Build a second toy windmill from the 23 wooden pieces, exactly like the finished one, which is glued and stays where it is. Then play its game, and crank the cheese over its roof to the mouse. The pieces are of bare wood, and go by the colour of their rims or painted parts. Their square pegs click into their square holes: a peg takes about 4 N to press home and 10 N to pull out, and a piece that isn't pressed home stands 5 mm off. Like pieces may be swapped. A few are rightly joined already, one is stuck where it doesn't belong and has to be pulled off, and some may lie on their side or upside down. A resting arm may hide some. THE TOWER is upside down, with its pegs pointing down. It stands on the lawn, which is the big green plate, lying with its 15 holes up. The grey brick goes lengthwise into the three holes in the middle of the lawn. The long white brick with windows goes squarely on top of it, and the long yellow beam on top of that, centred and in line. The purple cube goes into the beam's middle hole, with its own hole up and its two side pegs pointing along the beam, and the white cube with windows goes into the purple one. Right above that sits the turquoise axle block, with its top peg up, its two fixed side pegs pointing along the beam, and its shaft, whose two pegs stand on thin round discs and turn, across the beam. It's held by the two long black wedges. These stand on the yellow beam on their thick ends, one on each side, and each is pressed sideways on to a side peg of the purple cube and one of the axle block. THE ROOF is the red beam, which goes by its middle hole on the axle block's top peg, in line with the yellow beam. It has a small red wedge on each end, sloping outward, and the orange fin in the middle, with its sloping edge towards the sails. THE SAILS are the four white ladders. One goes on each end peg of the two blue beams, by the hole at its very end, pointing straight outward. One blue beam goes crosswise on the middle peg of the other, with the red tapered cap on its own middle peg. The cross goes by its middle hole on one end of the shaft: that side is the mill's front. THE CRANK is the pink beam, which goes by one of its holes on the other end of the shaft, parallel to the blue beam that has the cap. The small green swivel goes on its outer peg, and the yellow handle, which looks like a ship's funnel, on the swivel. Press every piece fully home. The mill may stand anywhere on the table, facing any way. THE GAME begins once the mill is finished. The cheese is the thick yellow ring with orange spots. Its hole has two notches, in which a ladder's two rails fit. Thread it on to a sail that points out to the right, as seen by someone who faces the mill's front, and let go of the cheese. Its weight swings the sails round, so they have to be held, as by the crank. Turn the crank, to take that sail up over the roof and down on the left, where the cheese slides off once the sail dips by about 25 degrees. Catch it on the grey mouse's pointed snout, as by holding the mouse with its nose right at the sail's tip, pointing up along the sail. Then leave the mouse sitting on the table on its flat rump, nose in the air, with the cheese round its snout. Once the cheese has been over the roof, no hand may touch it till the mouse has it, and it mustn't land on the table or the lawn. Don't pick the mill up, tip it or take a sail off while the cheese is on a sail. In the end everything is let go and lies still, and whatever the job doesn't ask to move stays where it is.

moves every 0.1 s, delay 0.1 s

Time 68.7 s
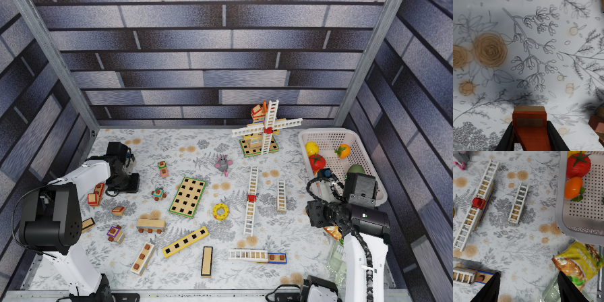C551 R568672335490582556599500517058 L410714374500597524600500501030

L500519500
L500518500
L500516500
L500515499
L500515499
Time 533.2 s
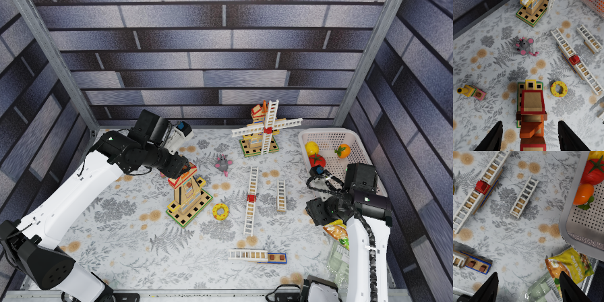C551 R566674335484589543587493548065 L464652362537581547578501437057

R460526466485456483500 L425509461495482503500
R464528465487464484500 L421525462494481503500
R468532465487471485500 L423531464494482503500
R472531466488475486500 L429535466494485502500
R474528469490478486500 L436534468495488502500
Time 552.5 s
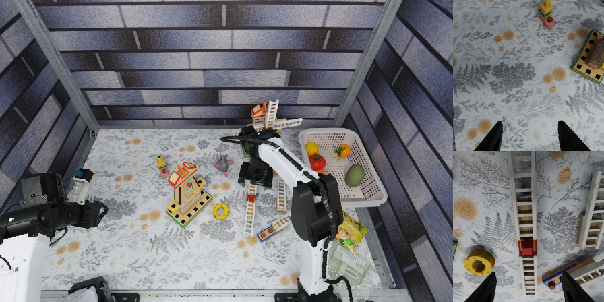C551 R527697366500600501598501480065 L406671334510582556598500482057

R497512496498496499500
R497510496499496499500
R497508497499496499500
R498508496498497499500
R498508496498497500500
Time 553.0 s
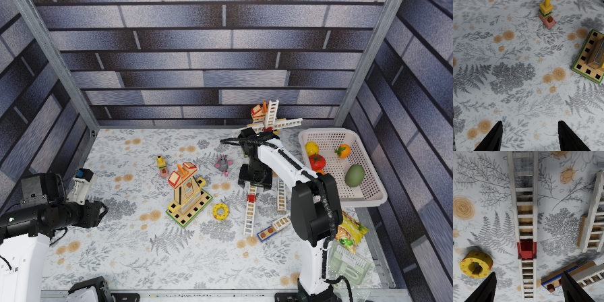C551 R526698366500600501598500481065 L406671334510582556598500482057

R498508496498497500500
R498508496498497500500
R498508496498497500500
R498508496498497500500
R498507496
R498506497
R498506497
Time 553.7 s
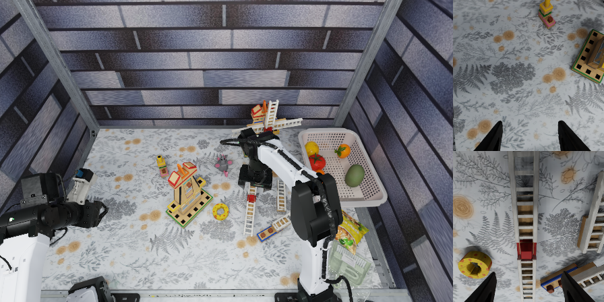C551 R527699366500600501599500483065 L406671334510582556598500482057

R498505497
R498505496
R498505497
R498505497
R498506496
R498505497
R498505497
R498505497
R497512494499498499500
R496519492500498499500
R496525493
R497523498
R497517504504499501500
R498511505503500501500
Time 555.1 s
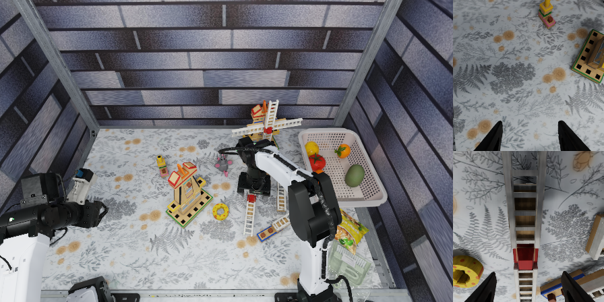C551 R526707363501600499599499485065 L406671334510582556598500482057

R498510504
R498509504
R499512501
R500513500
R500513500
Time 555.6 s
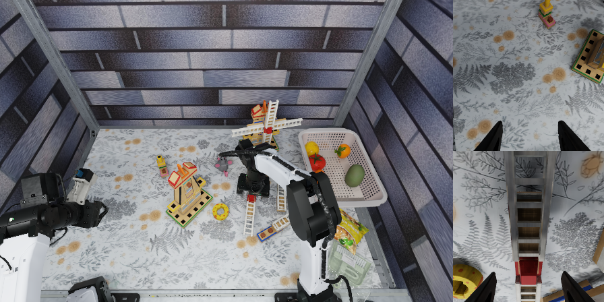C551 R526710364500600501599500485065 L406671334510582556598500482057

R500513500
R500511500
R500508500
R500505500
R500503499
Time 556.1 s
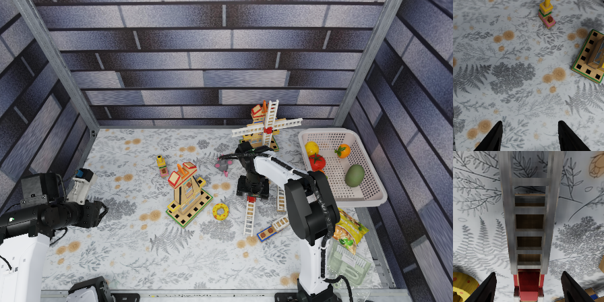C551 R525713365500600501599500485065 L406671334510582556598500482057

R501503498
R501503498
R501503498
R501503498
R501503498
R501503498
R501503498
R501503498
R501502498
R500502499
hold
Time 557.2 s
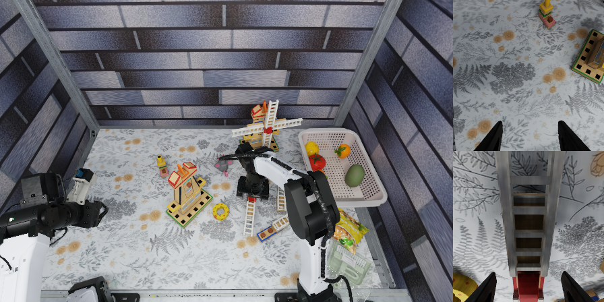C551 R526713364500600501599500485065 L406671334510582556598500482057

hold
hold
R500500500500500500460
R500500500500500500460
R500500500500500500460
R500500500500500500470
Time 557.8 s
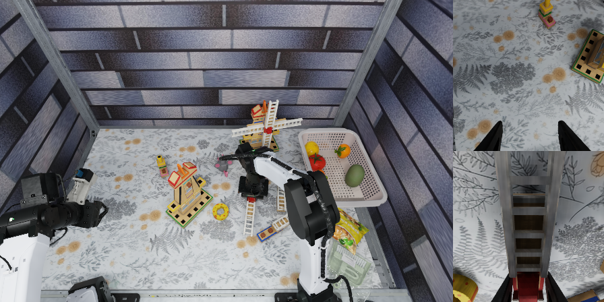C551 R526713364500600501599500485031 L406671334510582556598500482057

R500500500500500500471
R500500500500500500471
R500494500
R500488500
R500475499
R501461499500499500490
R506448486501490500490
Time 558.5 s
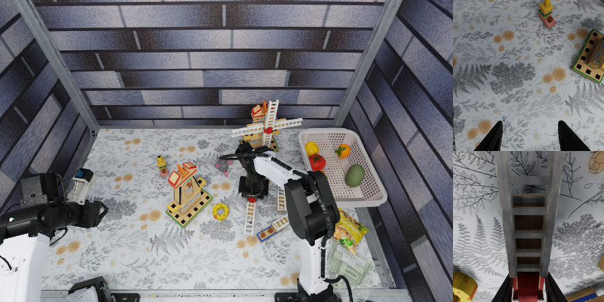C551 R526711364501600500599499485031 L406671334510582556598500482057

R513441471501480500490
R524443447501470500490
R531451432500464500490
R532473429498462499490
R528489437498462499490
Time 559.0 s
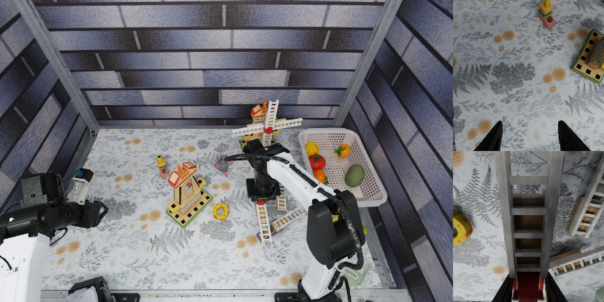C551 R534694347500600502599500515030 L406671334510582556598500482057

R520503455498466500490
R514507469499470501490
R506508486501479502490
R501509497503486503490
R498507503504492503490
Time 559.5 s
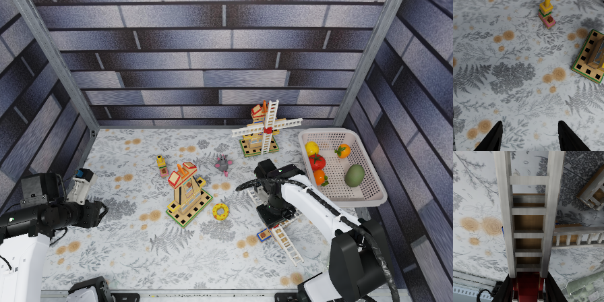C551 R540699333502600496589500546030 L406671334510582556598500482057

R498504505504496503490
R498500505504498503490
R498497504504499503490
R498495503503499502490
R499495502502499502490
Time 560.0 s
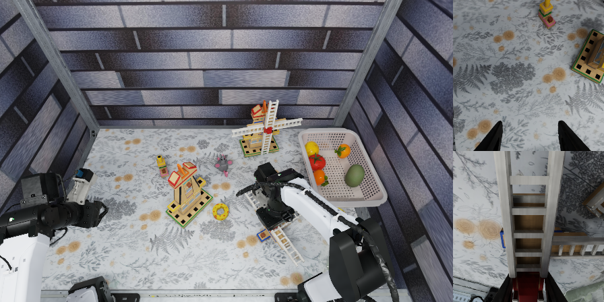C551 R540702334501600498587500549030 L406671334510582556598500482057

R499494501502500502490
R499494501502500502490
R499494501502500502490
R499494501502500502490
R499494501502500502490
R499494501
R499495501
R499496501
R499498501
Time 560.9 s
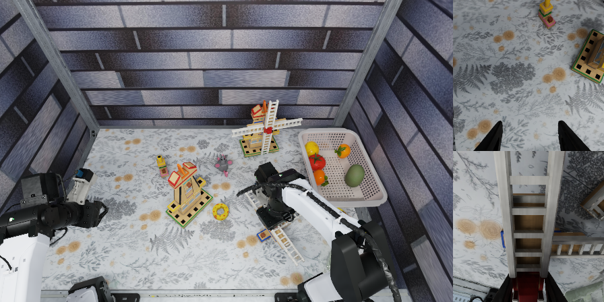C551 R540701334501600500587499549030 L406671334510582556598500482057

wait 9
R499500501
R500502500
R500506501
R501509501501500501490
R501512501
R502515500
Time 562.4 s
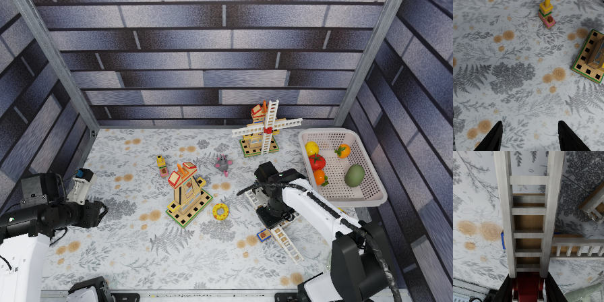C551 R539701335500600501587499550030 L406671334510582556598500482057

R502515500501500501490
R502514501
R502511500
R501508500
R501506499
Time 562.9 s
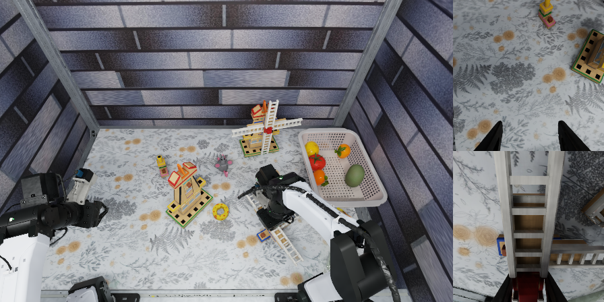C551 R540704335499600503586499550030 L406671334510582556598500482057

R501506498
R502506497
R502506497
R502506497
R502506497
R502506497
R501505497
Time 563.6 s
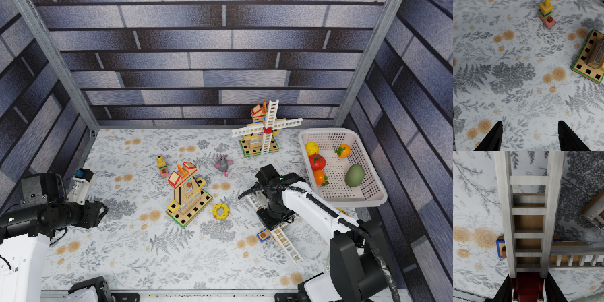C551 R540705335499600502587499550030 L406671334510582556598500482057

R500503499
hold
hold
hold
hold
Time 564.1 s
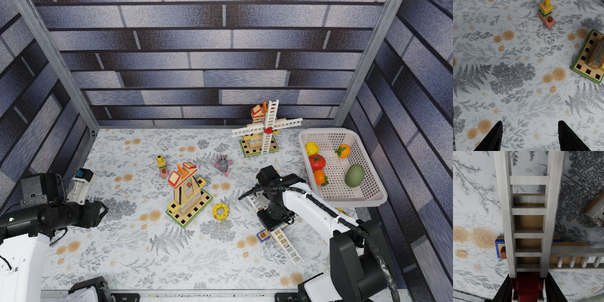C551 R540705335499600502587500550030 L406671334510582556598500482057

R501502499
R501503499499501499490
R501504499
R501504500498501499490
R501505499
R502506499497501499490
R501506499497501498490
R501507499496501498490
R501506499497500498490
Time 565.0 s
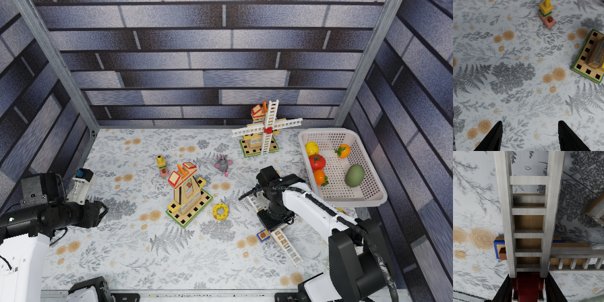C551 R540707335500600501587500550030 L406671334510582556598500482057

R501504500
R500502500
R500502500
R500502500
R500502500
R500502500
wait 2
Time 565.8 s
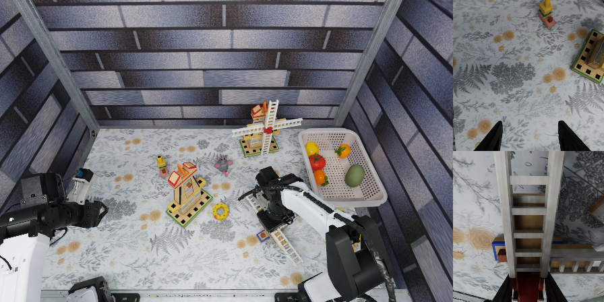C551 R541708334500600499587500550030 L406671334510582556598500482057

hold
R501499501
R501499501
R501499501
R500501500501499500490
R500504500502498500490
R501507498501498500490
R502510496500499499490
R503511494498499499490
R504512492497499499490
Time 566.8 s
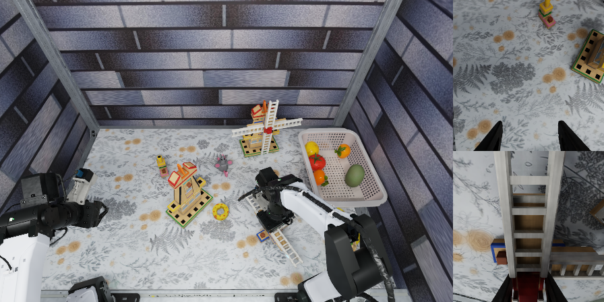C551 R540709335500600499587500550030 L406671334510582556598500482057

R504513491496499498490
R505514489495499498490
R505512489496499498490
R505512490496499498490
R504512489496499498490
R505512489496499498490
R503502495498499499490
R501492500501499500490
R500492500
R500492499
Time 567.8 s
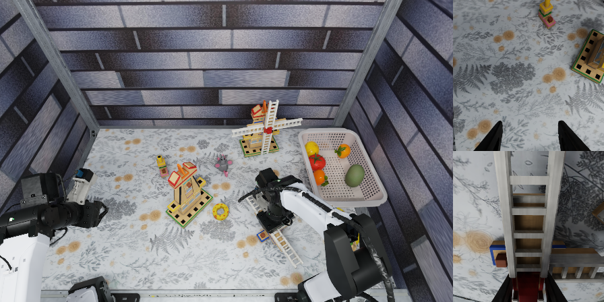C551 R541709334500600499587500550030 L406671334510582556598500482057

R500493500
R501494500
R500495501
R500495501
R500495501
R500495501
R500495501
R500494501
R500495501
R500495501
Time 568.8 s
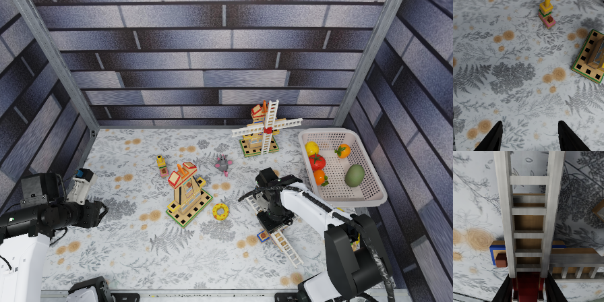C551 R541709334501600499587500550030 L406671334510582556598500482057

R500496501
R500496501
R500496501
R500496501
R500497501
R500498501
hold
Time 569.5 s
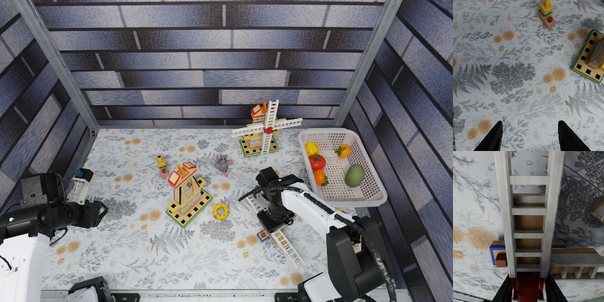C551 R541708334500600500586500550030 L406671334510582556598500482057

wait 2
R500503500
R500506500
R500509500
R500509500
R500509499
R501509498
R501509497499500499528
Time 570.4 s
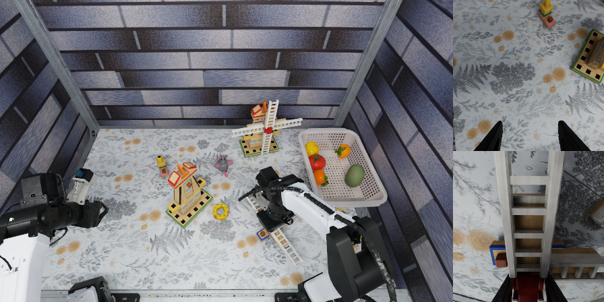C551 R540708335499600501586500551030 L406671334510582556598500482057

R501509497499500499528
R501509496498500499525
R502509496
R502509496
R502509496
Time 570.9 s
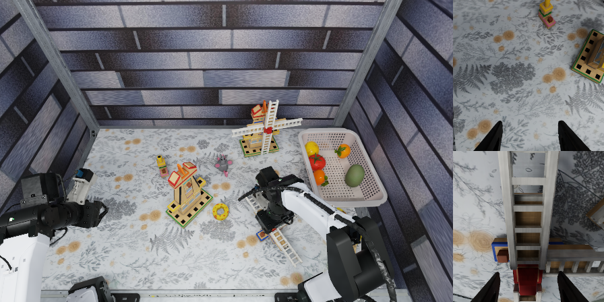C551 R540708335499600501586500551057 L406671334510582556598500482057

R502509496
R502509496
R502508496
R501507497
R500504499
R500503499
R500503499
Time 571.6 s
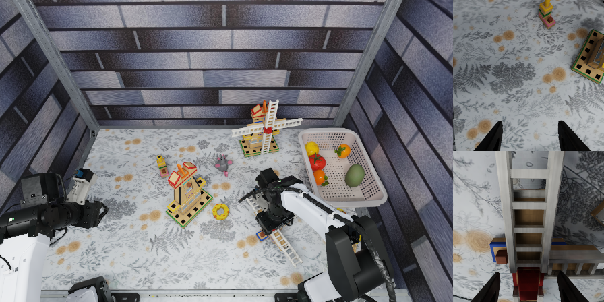C551 R540709335500600500586500551057 L406671334510582556598500482057

R500503499
R500503499
R500503499
R500503499
R500503499
R500502499
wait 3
R500495499
R500489499
R500474500
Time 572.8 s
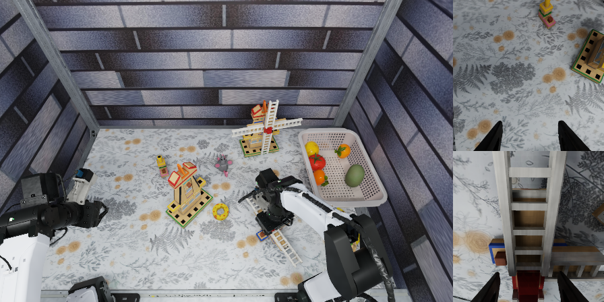C551 R541710334500600499586500551057 L406671334510582556598500482057

R500460501
R503460511502507501488
R509467516501513501488
R522482534500525500493
R532491553498534500500
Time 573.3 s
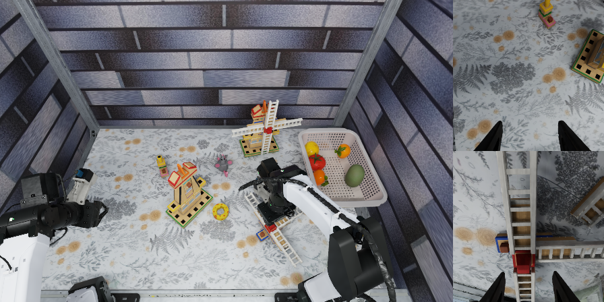C551 R542699340500600501591500542046 L406671334510582556598500482057

R533498563498539500500
R531499563500539500500
R521499544501533501500
R514499527501527501500
R507504511500518501500
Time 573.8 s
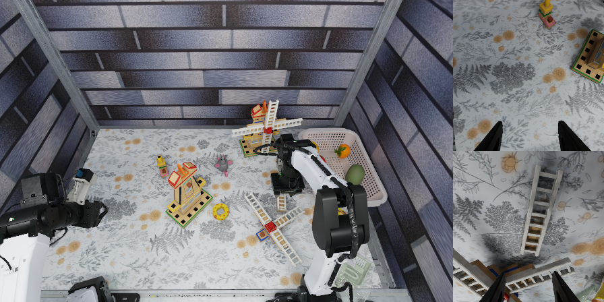C551 R553701362501600500600499500046 L406671334510582556598500482057

R503507506500512501500
R502508505501508501500
R502509505501505501500
R502507503501504500500
R502505503500503500500
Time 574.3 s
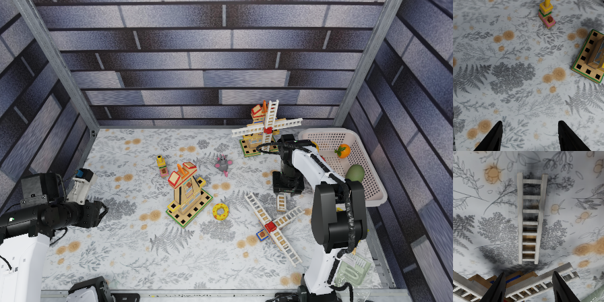C551 R554704363501600500600499491046 L406671334510582556598500482057

R502502502
R501501502
R501500502
R501500502
R501500502
R502500502
R502499502
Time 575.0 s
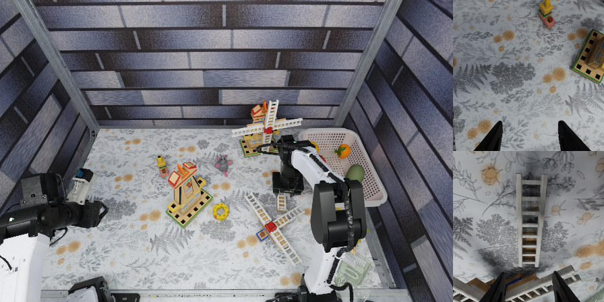C551 R554705363501600499600499490046 L406671334510582556598500482057

R501499502
R501499502
R501499502
R501499502
R501509501
R501518501
R501524499501501501500
R501519499
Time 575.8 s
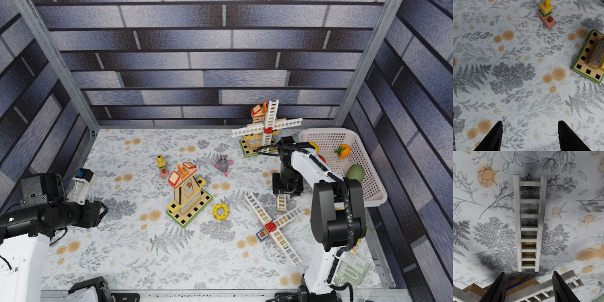C551 R554709363501600499599499490046 L406671334510582556598500482057

R500515502
R500512504
R500513502
R500513500
R500511500
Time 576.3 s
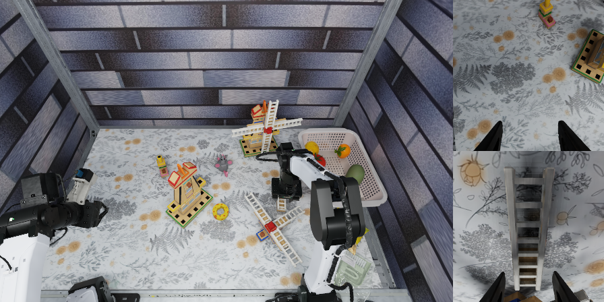C551 R554714363501600500599499489046 L406671334510582556598500482057

R500510501
R500510500
R500510500
R500507499
R500504499
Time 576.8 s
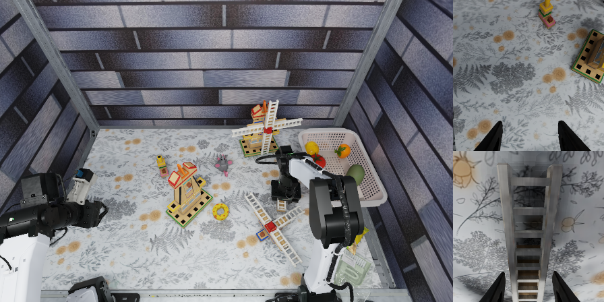C551 R554717363501600500599499489046 L406671334510582556598500482057

R500502499
hold
R500501498
R500501498
R500501498
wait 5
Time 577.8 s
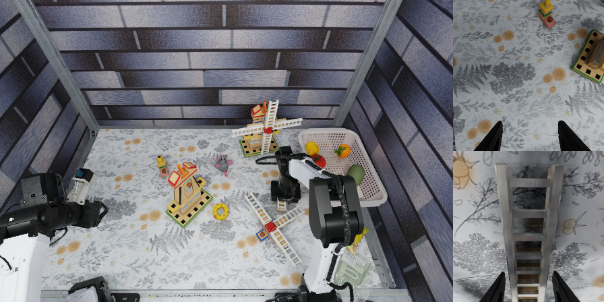C551 R554718363501600501599499489046 L406671334510582556598500482057

hold
hold
hold
R500500500501500501460
R500500500501500500460
R500499501501500500470
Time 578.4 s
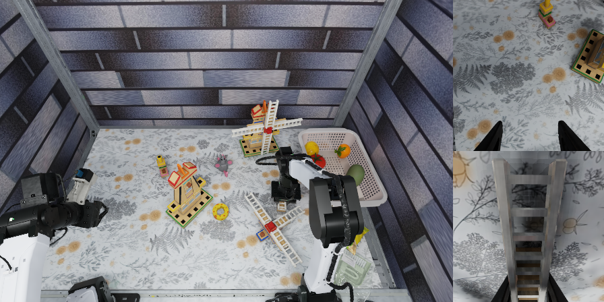C551 R554718363500600500599500489031 L406671334510582556598500482057

R500499500501500500470
R500499500501500500470
R500492500
R500485500
R499465502501494500490
R499445503501489500490
R497421511502473500490
R495407512502460500490
